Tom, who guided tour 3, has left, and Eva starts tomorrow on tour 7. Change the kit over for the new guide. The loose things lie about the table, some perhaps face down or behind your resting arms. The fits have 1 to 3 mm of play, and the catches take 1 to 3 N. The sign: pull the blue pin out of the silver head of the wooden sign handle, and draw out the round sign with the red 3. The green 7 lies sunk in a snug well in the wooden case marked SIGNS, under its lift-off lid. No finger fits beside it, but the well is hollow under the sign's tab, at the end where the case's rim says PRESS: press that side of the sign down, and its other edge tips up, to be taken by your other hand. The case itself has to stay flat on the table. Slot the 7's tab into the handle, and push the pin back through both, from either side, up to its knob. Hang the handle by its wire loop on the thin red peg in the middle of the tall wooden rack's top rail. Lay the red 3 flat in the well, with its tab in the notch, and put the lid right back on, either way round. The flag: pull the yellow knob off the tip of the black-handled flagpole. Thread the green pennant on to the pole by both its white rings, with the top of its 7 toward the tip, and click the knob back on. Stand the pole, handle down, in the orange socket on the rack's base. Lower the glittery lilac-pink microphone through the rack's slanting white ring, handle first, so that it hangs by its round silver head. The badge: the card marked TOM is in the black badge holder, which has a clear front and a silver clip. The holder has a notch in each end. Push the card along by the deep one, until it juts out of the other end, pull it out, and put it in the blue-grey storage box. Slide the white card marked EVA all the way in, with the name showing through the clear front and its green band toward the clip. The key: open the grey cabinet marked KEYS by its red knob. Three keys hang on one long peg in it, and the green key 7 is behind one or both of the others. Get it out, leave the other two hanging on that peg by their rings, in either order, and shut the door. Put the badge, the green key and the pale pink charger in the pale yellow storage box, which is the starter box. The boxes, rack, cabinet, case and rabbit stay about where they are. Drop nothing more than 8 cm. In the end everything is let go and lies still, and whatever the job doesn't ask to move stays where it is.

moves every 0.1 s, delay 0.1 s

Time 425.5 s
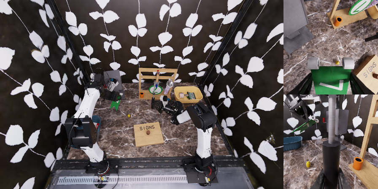C550 R522682384408493538538501593022 L463664383549576544586467462066

R501500503 L568413504504481451490
R501500503 L566413500501485451490
R501500503 L565412498499488452490
R501500503 L564413495496493453490
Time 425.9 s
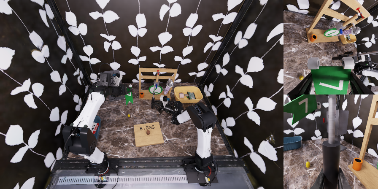C550 R522682384408493538538501593022 L485647383568552551569431478066

R501500503 L564413491493497454490
R501500503 L563412488490502454490
R501501502 L562408486488506454490
R501502501 L560405487489511455490
